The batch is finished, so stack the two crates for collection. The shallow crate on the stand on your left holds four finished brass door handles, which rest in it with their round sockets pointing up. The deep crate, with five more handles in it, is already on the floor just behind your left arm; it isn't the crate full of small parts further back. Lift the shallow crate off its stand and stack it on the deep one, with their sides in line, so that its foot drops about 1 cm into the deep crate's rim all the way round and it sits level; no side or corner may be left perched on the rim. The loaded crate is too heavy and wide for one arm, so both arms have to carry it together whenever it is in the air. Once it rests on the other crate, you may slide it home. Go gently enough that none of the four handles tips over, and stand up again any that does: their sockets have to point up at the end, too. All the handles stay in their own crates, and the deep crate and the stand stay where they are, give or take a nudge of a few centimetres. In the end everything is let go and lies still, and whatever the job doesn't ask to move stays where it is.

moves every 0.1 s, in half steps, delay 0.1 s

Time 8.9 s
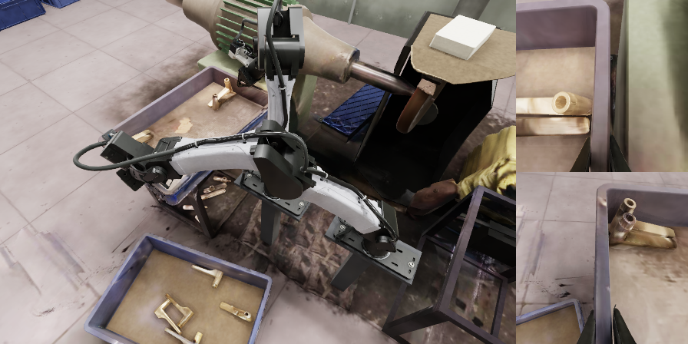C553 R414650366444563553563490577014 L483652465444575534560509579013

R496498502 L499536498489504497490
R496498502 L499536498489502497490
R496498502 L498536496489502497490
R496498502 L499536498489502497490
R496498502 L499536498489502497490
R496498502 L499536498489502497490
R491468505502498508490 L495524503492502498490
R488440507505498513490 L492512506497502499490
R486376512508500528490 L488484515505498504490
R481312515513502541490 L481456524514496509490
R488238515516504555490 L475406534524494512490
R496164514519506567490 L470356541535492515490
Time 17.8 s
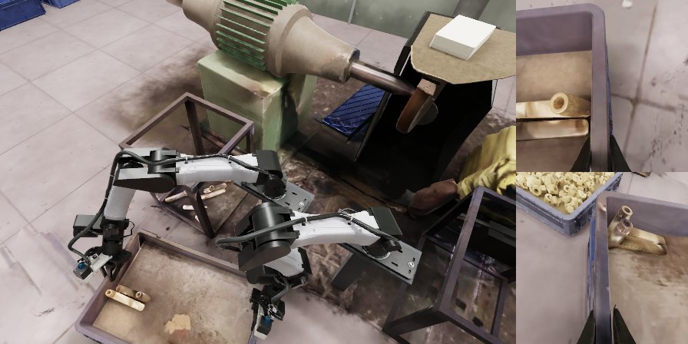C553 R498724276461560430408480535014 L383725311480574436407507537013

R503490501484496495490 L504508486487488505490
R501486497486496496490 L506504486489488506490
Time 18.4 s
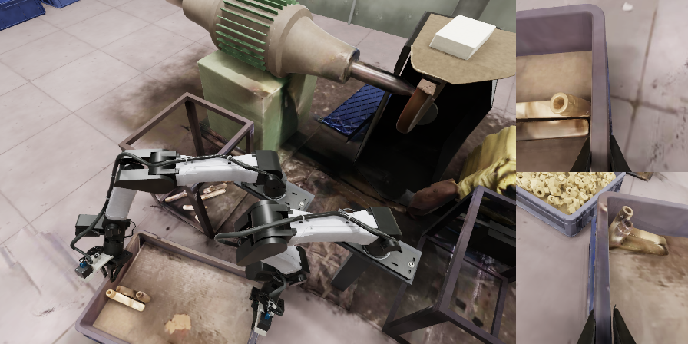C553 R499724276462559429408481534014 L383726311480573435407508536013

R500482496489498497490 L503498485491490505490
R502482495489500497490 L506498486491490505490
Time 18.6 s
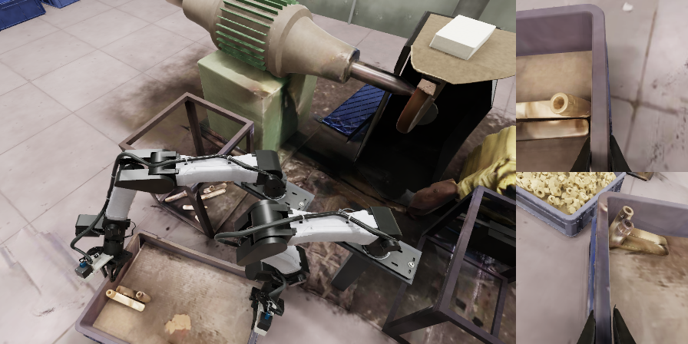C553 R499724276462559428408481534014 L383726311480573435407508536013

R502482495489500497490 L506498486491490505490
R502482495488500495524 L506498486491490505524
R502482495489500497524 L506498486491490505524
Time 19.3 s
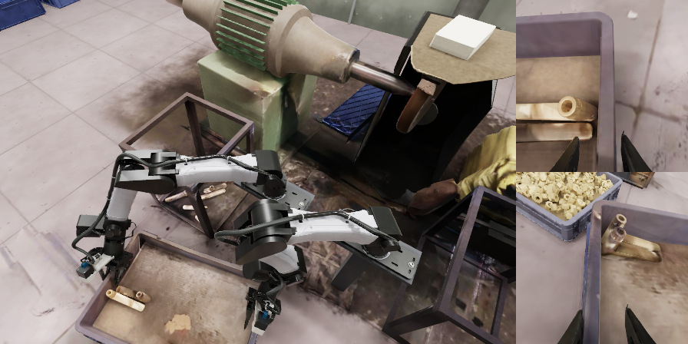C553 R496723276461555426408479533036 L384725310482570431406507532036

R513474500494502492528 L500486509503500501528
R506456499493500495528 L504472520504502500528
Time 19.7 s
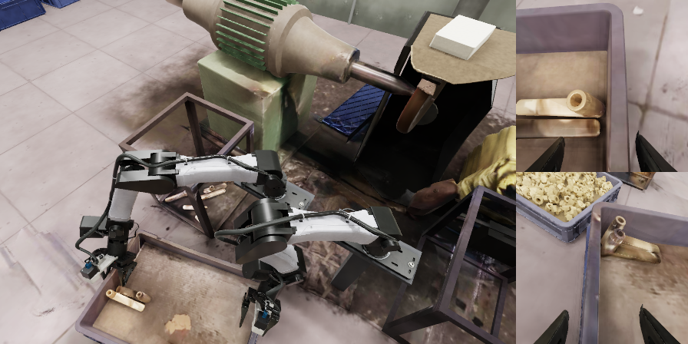C553 R495720276461555426408479533063 L389726311485571431405509531063

R514420501499502494500 L486398575503506505500
R520422503501502493500 L467382588502506508500
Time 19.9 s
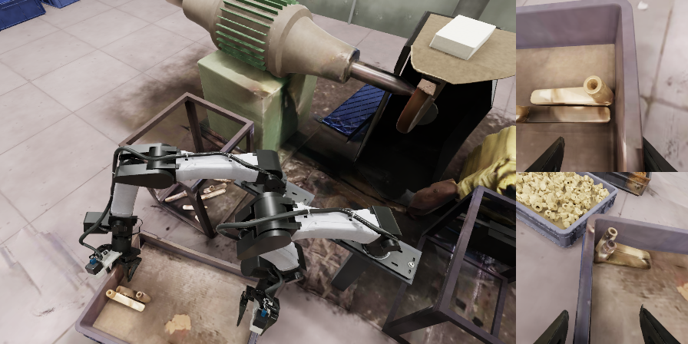C553 R495713276461555426408479533063 L391721318486573433406512533064

R520426503502502495500 L441376590500504513500
R518432504 L421378587500502518500
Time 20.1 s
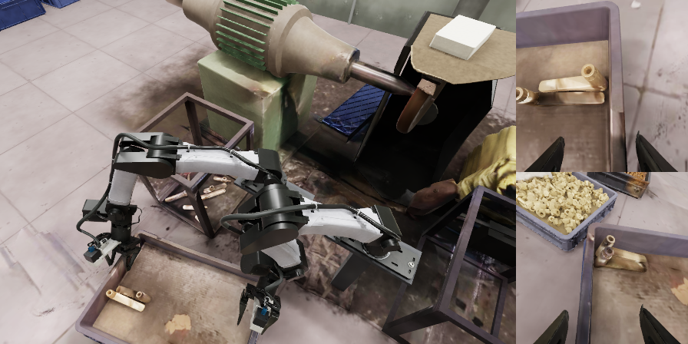C553 R495708276461554426408478533063 L388715325485573433407513534064

R519452506503502494500 L420420572501502515500
R521468505505502493500 L426456557501500511500
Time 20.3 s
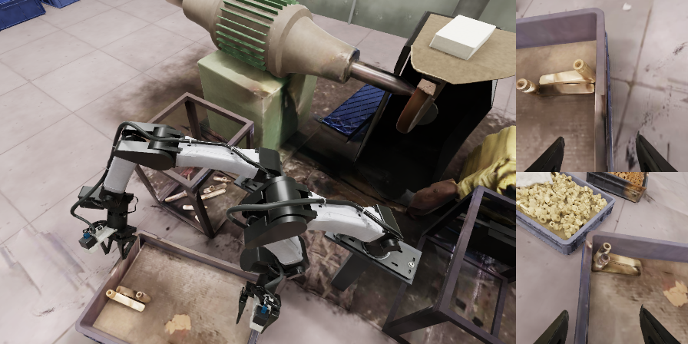C553 R495705276461555426408479533063 L382709331482572433407510535064

R519480506504504495500 L443480537
R519488506504504495500 L466508525
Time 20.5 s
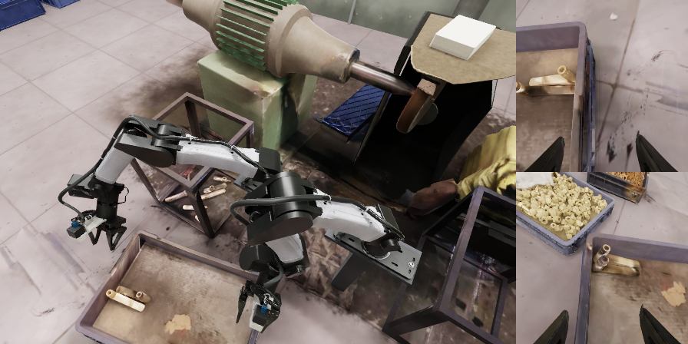C553 R495704276461555426408478533063 L376705333480572433406507535064

R521490505503504494500 L491518516
R518488504502502495500 L495510512
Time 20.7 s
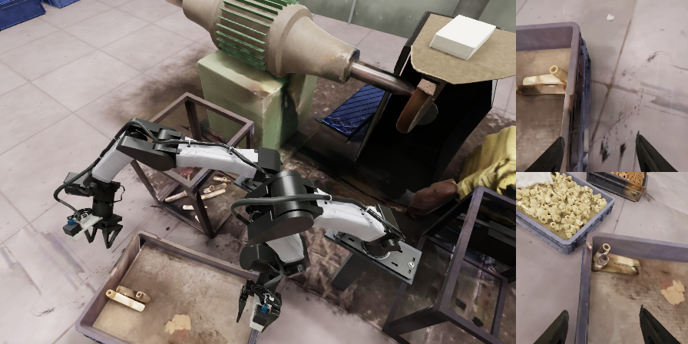C553 R495704276461556427408478533063 L376708333482572433406508534064

R518488504 L495498512
R518488504 L492494511
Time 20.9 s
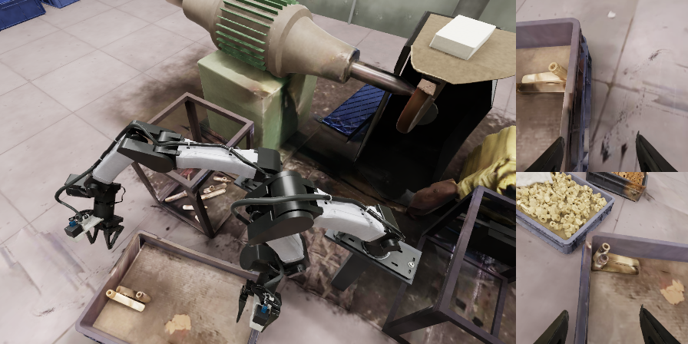C553 R495704276461556427408478533063 L376708333482572433406508534064

R520488503502502495500 L495496512
R522488502502502495500 L495496512
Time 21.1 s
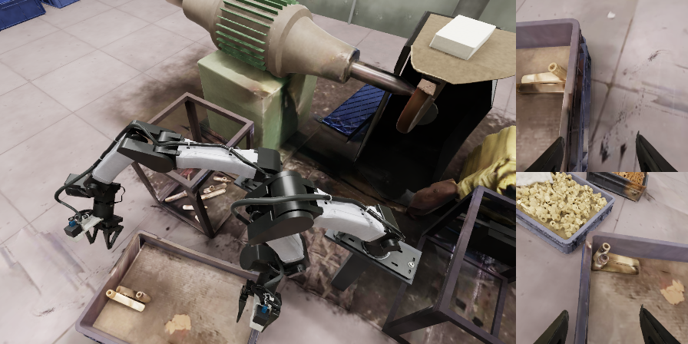C553 R495705276461556427408478532063 L376708333482572433406507534064

R522488502502502495500 L497498511
R517486502502504495500 L497498511
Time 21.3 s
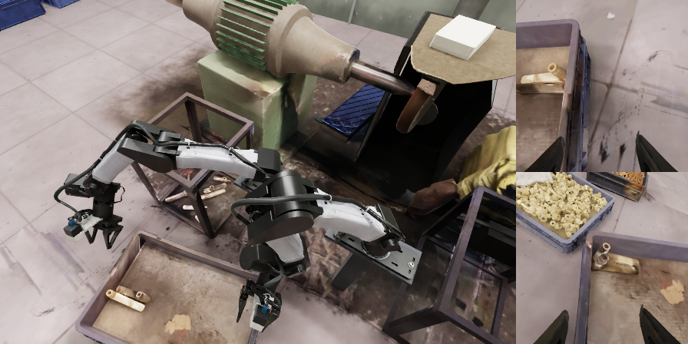C553 R495705276461556427408478532063 L376708333482572433406507534064

R517488502502504495500 L497498511
R518486504502504495500 L497500511
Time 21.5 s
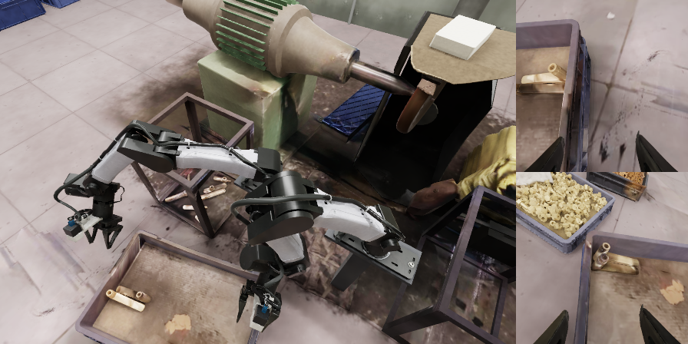C553 R495705276461556427408478533063 L375708334482572433406508534064

R518486504500504496500 L500502509
R518486504500504496500 L502504504
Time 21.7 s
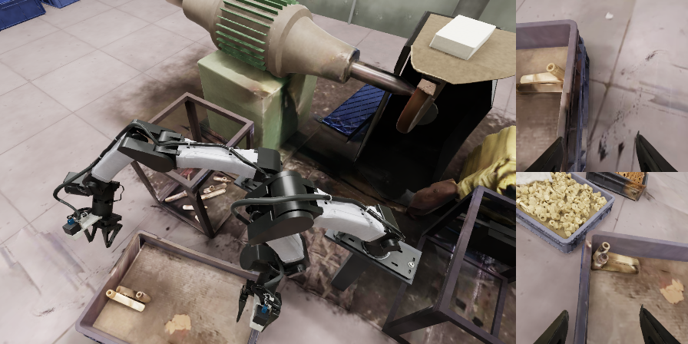C553 R495705276461556427408478533063 L375707335481572433406507535064

R517486502499502494500 L503504501
R520488503501502493500 L504504500
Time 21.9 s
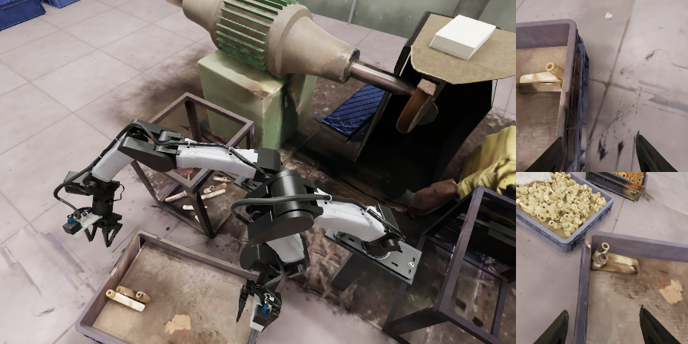C553 R495704276460556427408477533063 L375707335481572433406507535064

R520488503501502493500 L504504498
R519488501499502494500 L504504500
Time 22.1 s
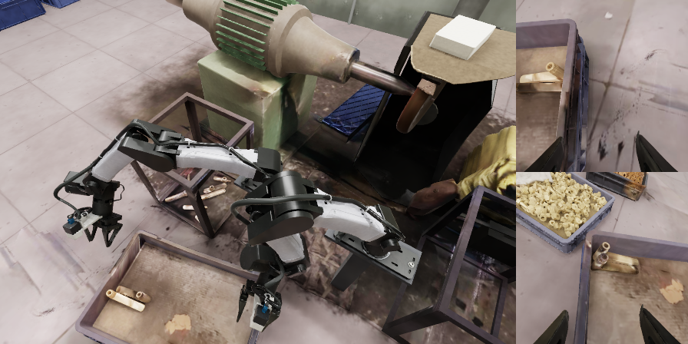C553 R495705276461556427408478533063 L375708335481572433406507535064

R519486501499502494500 L504504500
R521486500499502494500 L504504500
R521486500499502494500 L504504500
R521486500499502494500 L504504500
R519486501499502494500 L504504500
R519486501499502494500 L504504500
R519486501499502494500 L504504500
R521486500499502494500 L504504500
R521486500499502494500 L504502500
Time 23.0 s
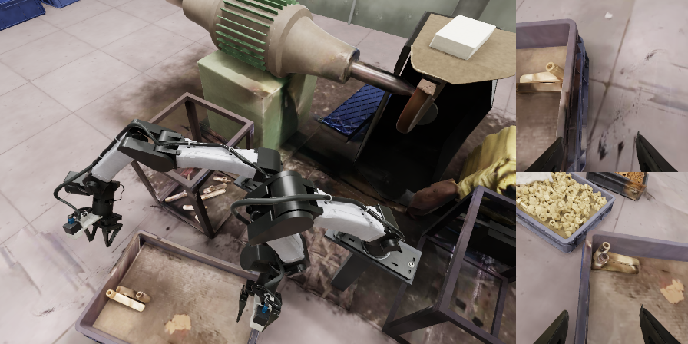C553 R495704276461556427408478533063 L375708335481572433406507535064

R514488501 L504504500
R512490501 L504504500
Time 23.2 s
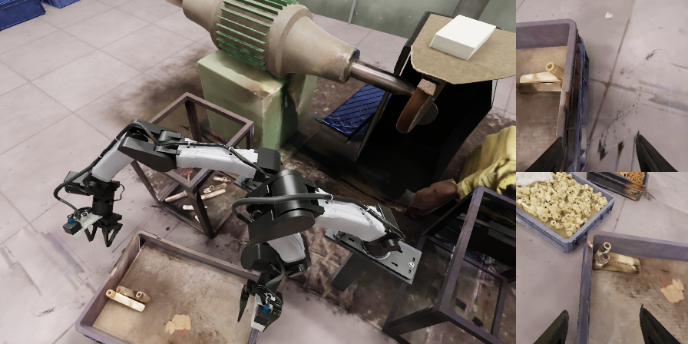C553 R496704276461557428408478533063 L375708335481572433406507535064

R512490501 L504504500
R512490501 L504504500
R512490501 L504504500
R512490501 L504504500
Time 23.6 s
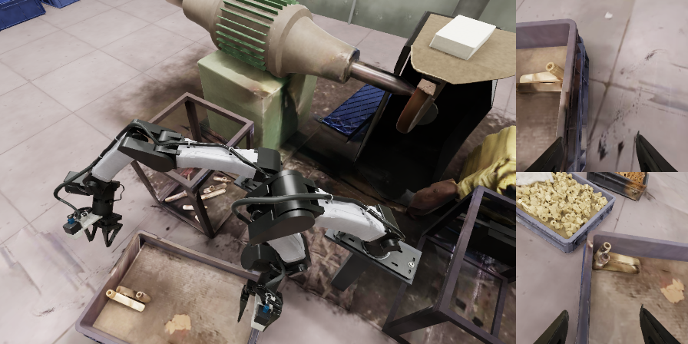C553 R496704276461557428408478533063 L375708335481572433406507535064

R509492500 L504504500
R507494501 L504504500
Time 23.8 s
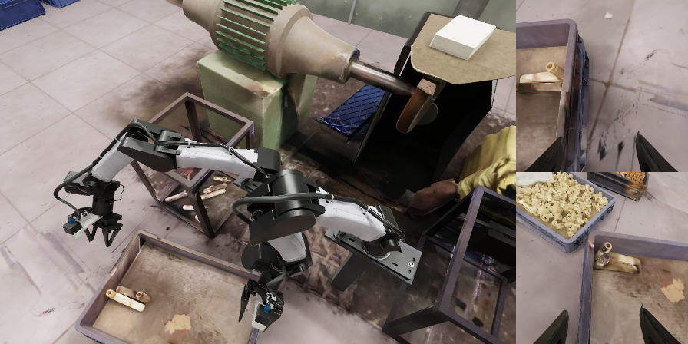C553 R496704276461557428408478533063 L375708335481572433406507535064

R507494501 L504504500
R505492502 L504504500
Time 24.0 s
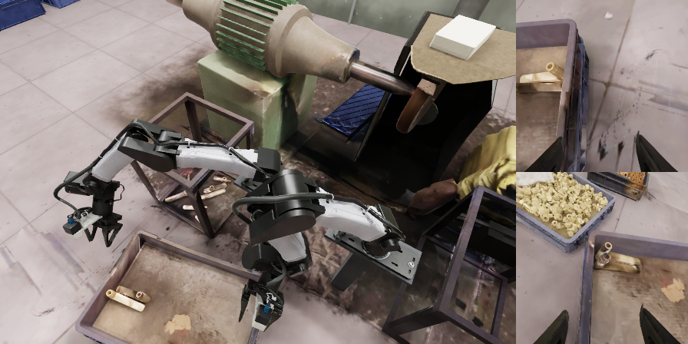C553 R496704277461557428408478533063 L375708335481572433406507535064

R507492501 L504504500
R507492501 L504504500
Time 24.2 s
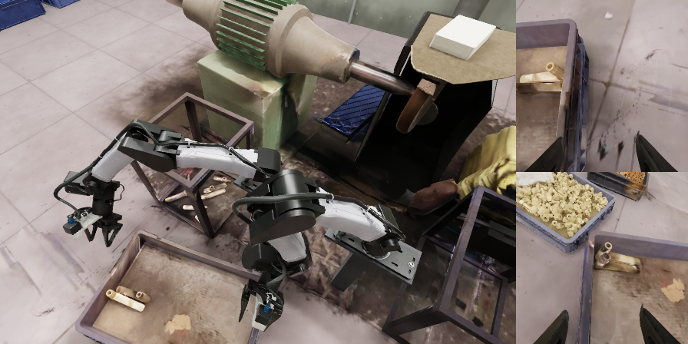C553 R496704276461557428408478533063 L375708335481572433406507535064

R507494501 L504504500
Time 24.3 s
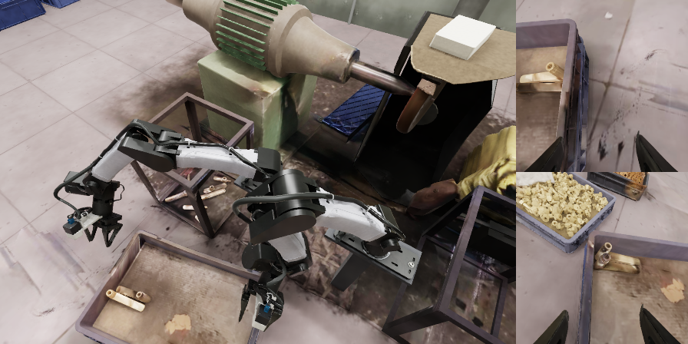C553 R496704276461557428408478533063 L375708335481572433406507535064

done
